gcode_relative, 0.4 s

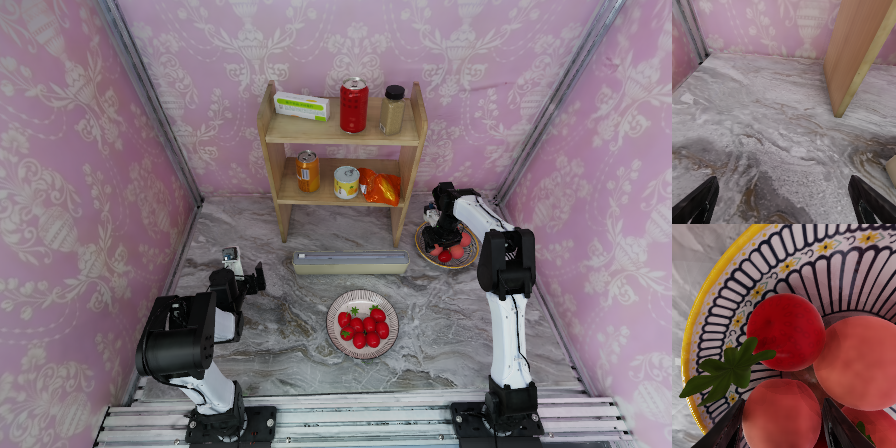R 480 -267 39, 8 1 -100, 20 -98 1, 57. L 385 333 81, 93 3 -36, 5 -100 5, 94. Camera -135 73 885, 65 -1 -76, -2 -100 0

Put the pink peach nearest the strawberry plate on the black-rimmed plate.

T1 G91 G1 X0.0 Y0.0 Z0.0 A0.0 B0.0 C0.0 S43.1
